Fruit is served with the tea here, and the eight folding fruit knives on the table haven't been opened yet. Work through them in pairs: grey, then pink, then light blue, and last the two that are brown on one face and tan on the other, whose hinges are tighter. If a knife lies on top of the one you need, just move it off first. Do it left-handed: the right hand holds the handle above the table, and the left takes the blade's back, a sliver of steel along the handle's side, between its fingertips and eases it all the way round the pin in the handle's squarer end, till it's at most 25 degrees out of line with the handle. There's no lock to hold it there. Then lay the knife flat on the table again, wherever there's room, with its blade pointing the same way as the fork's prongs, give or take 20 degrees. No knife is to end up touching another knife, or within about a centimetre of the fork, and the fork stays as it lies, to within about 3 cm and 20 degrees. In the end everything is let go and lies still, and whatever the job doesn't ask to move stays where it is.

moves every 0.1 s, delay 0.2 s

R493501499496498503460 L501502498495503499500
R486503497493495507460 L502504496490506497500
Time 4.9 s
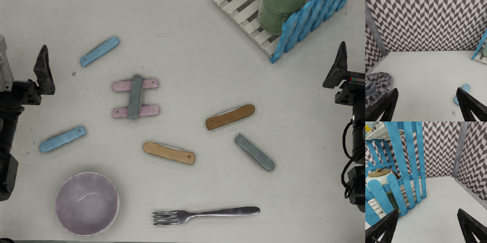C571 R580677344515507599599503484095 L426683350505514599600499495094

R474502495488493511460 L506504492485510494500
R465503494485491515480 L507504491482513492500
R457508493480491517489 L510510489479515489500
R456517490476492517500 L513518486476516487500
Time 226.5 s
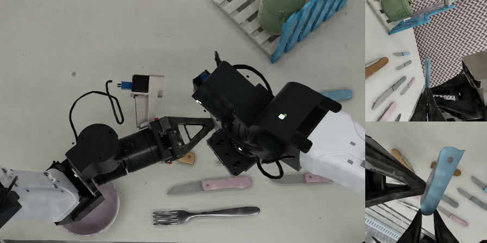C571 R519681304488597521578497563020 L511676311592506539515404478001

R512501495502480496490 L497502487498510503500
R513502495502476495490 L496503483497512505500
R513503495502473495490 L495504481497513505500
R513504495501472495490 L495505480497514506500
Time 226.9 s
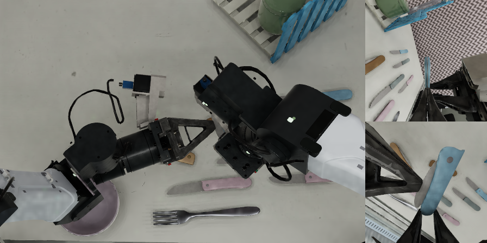C571 R523679304489597523565490575020 L511675308594505532513404477001

R513505494501471494490 L495507479496515506500
R511505494501470494490 L495507479496515506500
R510505494500470493490 L495507478496515506500
R510504495500470493490 L496507478497515506500
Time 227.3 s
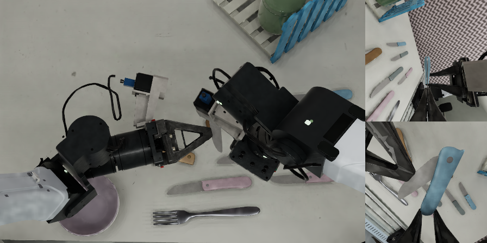C571 R526678303489597524546484587020 L509674305597508523513404477001

R509504496500470493490 L496507479497515506500
R508504496500470493490 L496507479497516507500
R507504495499469493490 L496507479497516507500
R506504495499470493490 L496507478497516507500
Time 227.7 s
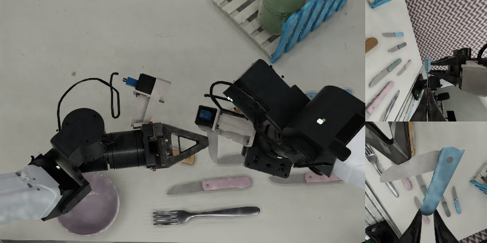C571 R529677304490596524521478595020 L508674301599511511513403477001

R505504496499470493490 L495507478497515506500
R503503496499470493490 L495506479497515506500
R501501497499470494490 L495504480498515505500
R500500497499470494490 L495503480498515505500
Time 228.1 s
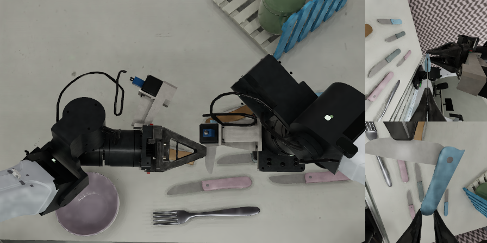C571 R531677305491597524493475597020 L507675297599515497514403478001

R498499497499470494490 L495502481498514505500
R496500497499470494490 L494502481498514505500
R494500498499470494490 L494502482498513505500
R492501498499471494490 L494503483498513505500
